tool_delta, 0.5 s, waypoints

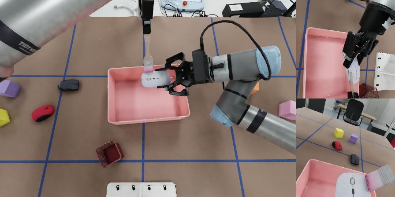R 44 474 247, -87 48 7, -10 -33 94, 56. L 0 341 338, 6 85 -52, 11 -52 -85, 6. Camera 684, 1 94 34, 100 -1 0

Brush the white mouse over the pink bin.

R500500500500500500460 L500500493500500500494
